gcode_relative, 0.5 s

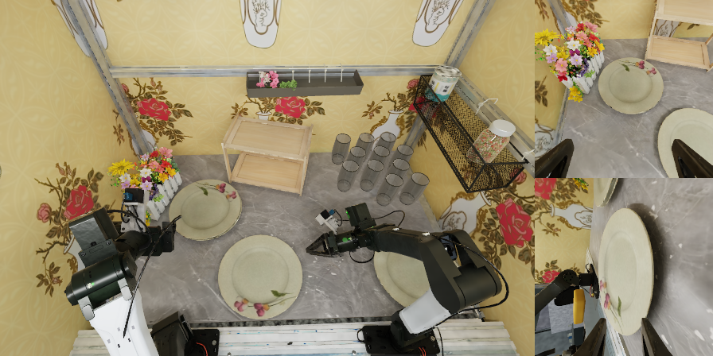R 238 -77 81, -5 91 -42, 24 -39 -89, 32. L 203 336 320, 79 -3 -61, -4 -100 1, 89. Camera -125 61 887, 64 0 -77, -2 -100 -1

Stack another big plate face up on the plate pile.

T1 G91 G1 X0.3 Y-0.5 Z0.7 A0.1 B0.3 C-0.4 S32.5
T2 G91 G1 X0.0 Y0.0 Z0.0 A0.0 B0.0 C0.0 S90.3
